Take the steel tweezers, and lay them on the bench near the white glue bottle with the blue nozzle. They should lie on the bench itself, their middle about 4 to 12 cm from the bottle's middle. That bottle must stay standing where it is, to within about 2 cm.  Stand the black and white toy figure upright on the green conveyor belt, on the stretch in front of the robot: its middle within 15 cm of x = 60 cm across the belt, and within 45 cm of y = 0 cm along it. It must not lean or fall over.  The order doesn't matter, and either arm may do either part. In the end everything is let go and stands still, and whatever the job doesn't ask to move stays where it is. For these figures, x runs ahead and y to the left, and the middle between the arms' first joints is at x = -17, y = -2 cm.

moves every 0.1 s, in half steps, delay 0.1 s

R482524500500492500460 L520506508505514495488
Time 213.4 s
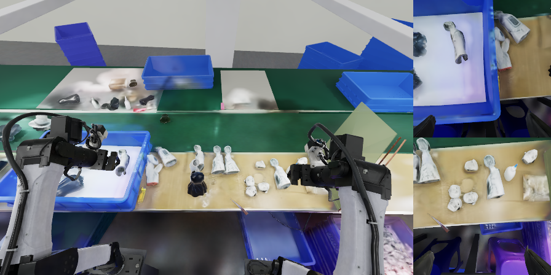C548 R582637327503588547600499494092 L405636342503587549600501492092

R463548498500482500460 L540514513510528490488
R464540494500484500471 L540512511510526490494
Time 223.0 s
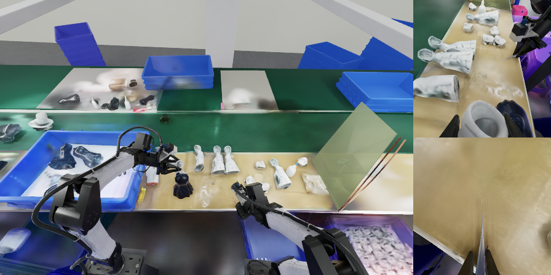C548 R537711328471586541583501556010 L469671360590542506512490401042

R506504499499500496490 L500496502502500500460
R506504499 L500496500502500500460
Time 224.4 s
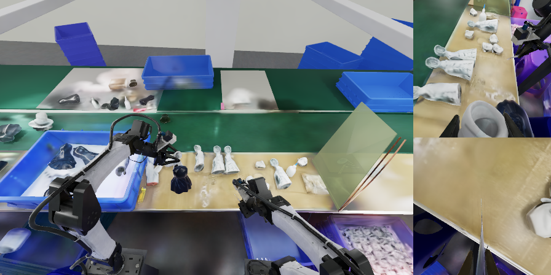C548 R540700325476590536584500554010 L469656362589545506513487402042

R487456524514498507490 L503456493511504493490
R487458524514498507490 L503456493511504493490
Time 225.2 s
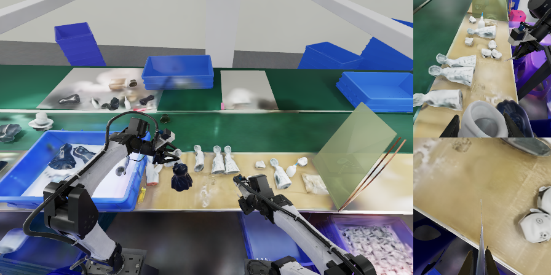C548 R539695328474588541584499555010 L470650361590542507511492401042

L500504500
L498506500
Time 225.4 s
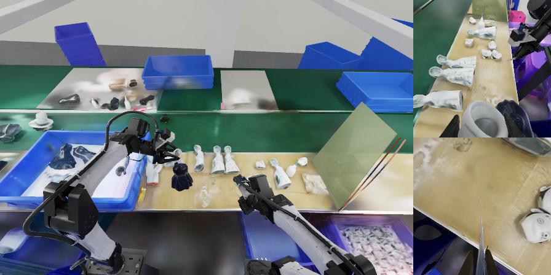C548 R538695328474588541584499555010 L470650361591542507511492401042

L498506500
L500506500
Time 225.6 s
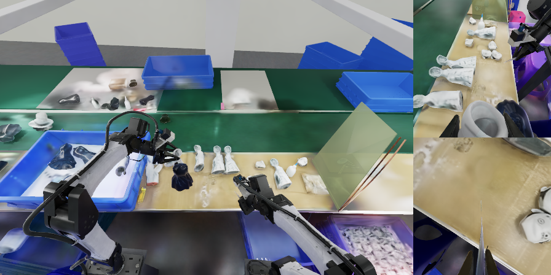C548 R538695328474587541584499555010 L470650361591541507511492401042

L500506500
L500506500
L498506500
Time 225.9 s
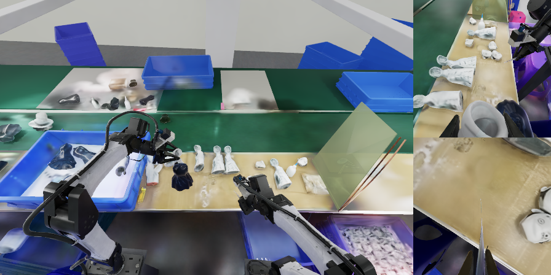C548 R538695328474587541584500555010 L470650361591541507511492401042

L500506500
R513474505500504500490 L496502528499494502490
R528448508500508500490 L492496555499486502490
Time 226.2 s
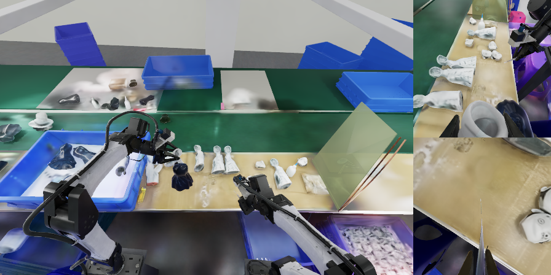C548 R538694328474588540584500555010 L470650361591541507511492401042

R528438516504508501490 L493494565499484502490
R549448526506514501490 L488500583497478503490
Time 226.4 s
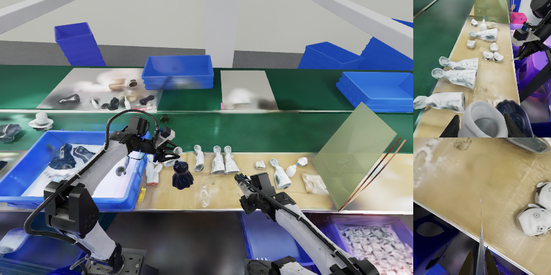C548 R540690328475588539585500553010 L470648363591540509513492401042

R567468524502520501490 L483508594495472503490
R582476524500524500490 L479510605495466505490
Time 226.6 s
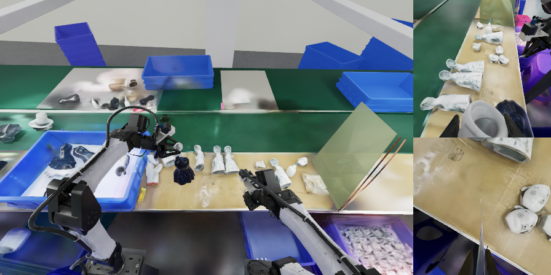C548 R544686330476588542587500550010 L470647368591539513517493402042

R557482518502516500490 L480512581491472506490
R558488519502516500490 L480514581491470506490
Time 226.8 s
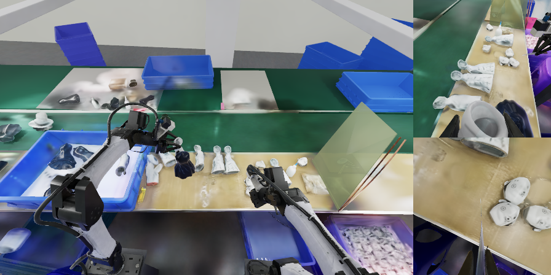C548 R550684332479588544590500543010 L469647375590539519523493403042

R568500519500518500490 L480514591495468505490
R585502523500524500490 L477514604495464505490
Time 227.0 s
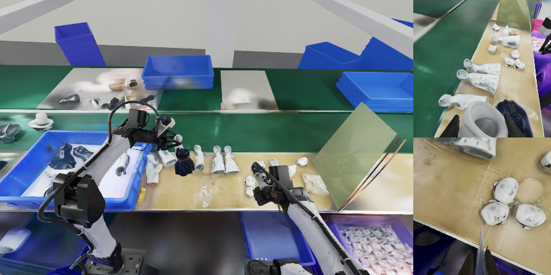C548 R555682333481587546592500539010 L469646379589539523528492404042

R564506518498518499490 L477518585493468506490
R564510518496516499490 L475518588493466506490
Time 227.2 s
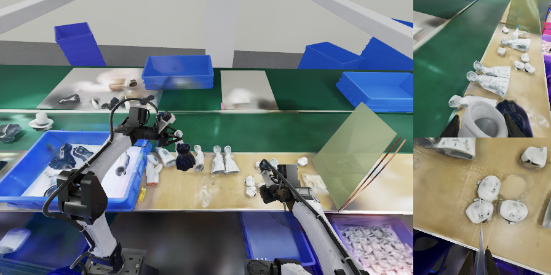C548 R561682335485587547595499532010 L468647386587539529534492406042

R573508522498520500490 L477514594495464505490
R588510525498524500490 L475512606497460505490
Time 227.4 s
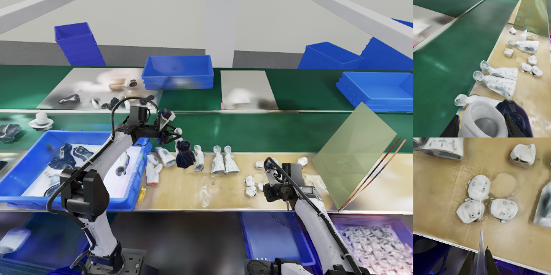C548 R566682336487587548596499527010 L467647390585540534540491409042

R566508520498518500490 L475516588495466505490
R565508522498518500490 L473520588495464505490
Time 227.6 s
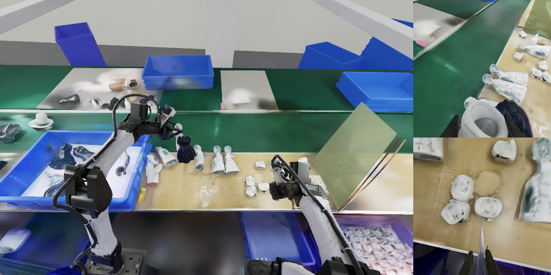C548 R573682338490587548598500520010 L467647397583540540546491412042

R573506524498520500490 L471516597497462505490
R588508527498524500490 L470512610497460507490
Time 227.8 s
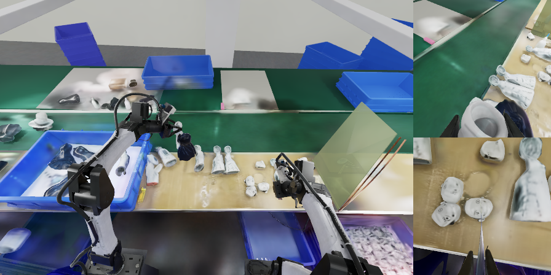C548 R578682339493587548599500515010 L466647401580540544552490415042

R568510519498518500490 L472514591497464507490
R568510519500518500490 L469520589497464507490
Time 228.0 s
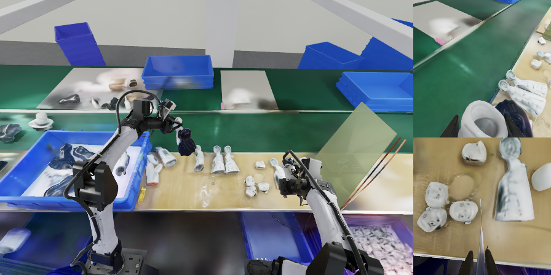C548 R584682341496587549600500509010 L465647408577540550558491419042

R575510522500522500490 L470524593497462505490
R590510526498526500490 L469526606499460504490
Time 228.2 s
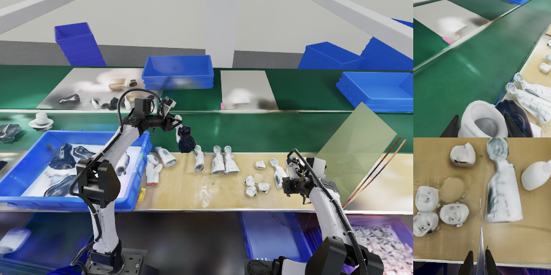C548 R589682343498587549600500504010 L464647413573541554563490423042

R570512519496522501490 L473528586497466505490
R572518516496522501490 L472538584499466506490
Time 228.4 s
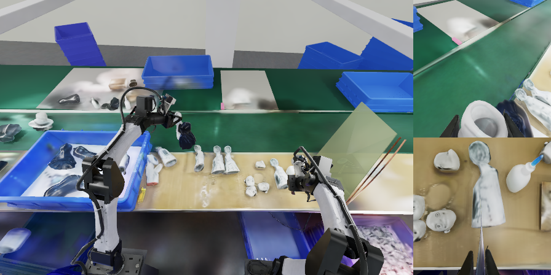C548 R596682345501587550600500498010 L463649419570541559568490427042

R578524517498526500490 L472542584499468506490
R593532520498532500490 L472550593499466506490
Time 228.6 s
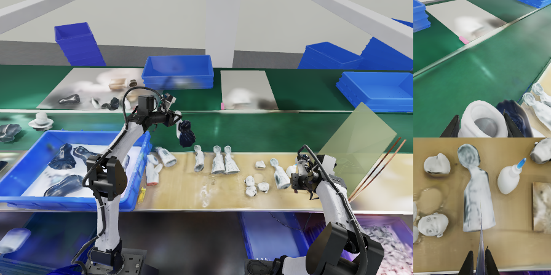C548 R600682347503587550600500494010 L462650424566542563572490431042

R568530511494524501490 L475544571499472506490
R557550505494520501490 L476560563499476504490
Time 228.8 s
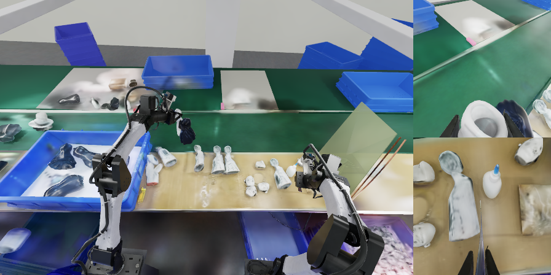C548 R606684349506586550599500488010 L461653430563542566575490435042

R551566507496518501490 L477566561501478504490
R549582501494520501490 L478568565501478506490
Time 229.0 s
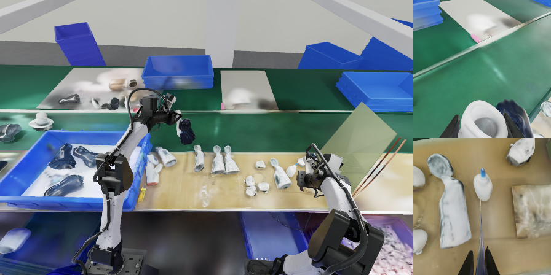C548 R610685351509586551599499485010 L461657433560542568577489438041

R534598486489516505490 L477576552499480506490
R519602477487514505490 L479572544501482506490
